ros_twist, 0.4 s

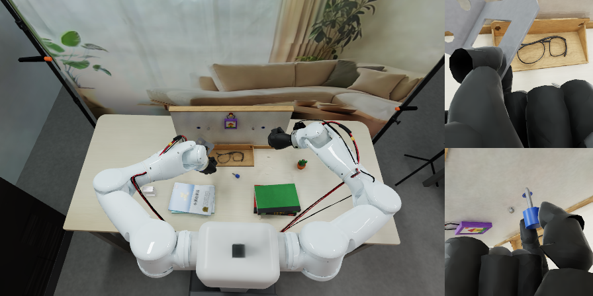R 563 -191 243, 67 -7 -74, 0 -99 10, 15, tips -2 -141 187, -2 -162 186, -20 -127 109, -5 -129 101, 11 -124 92. L 488 141 161, 81 26 -52, -23 -68 -70, 1, tips -13 134 182, -20 145 177, -34 122 110, -15 126 104, -3 128 97. Camera -146 24 1277, 52 2 -85, 1 -100 -2

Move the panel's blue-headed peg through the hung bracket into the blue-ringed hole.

right_twist: {linear: {x: 0.000, y: -0.003, z: -0.001}, angular: {x: -0.02, y: -0.01, z: 0.01}}
right_gripper: {position: 0.000}
right_thumb: {thumb_x: 0.000, thumb_y: 0.000, thumb_z: 0.000}
right_index: {index_x: 0.000, index_y: 0.000, index_z: 0.000}
right_middle: {middle_x: 0.000, middle_y: 0.000, middle_z: 0.000}
right_ring: {ring_x: 0.000, ring_y: 0.000, ring_z: 0.000}
right_little: {little_x: 0.000, little_y: 0.000, little_z: 0.000}
left_twist: {linear: {x: 0.005, y: -0.118, z: 0.001}, angular: {x: 0.27, y: -0.23, z: -0.37}}
left_gripper: {position: 0.000}
left_thumb: {thumb_x: 0.000, thumb_y: 0.000, thumb_z: 0.000}
left_index: {index_x: 0.000, index_y: 0.000, index_z: 0.000}
left_middle: {middle_x: 0.000, middle_y: 0.000, middle_z: 0.000}
left_ring: {ring_x: 0.000, ring_y: 0.000, ring_z: 0.000}
left_little: {little_x: 0.000, little_y: 0.000, little_z: 0.000}
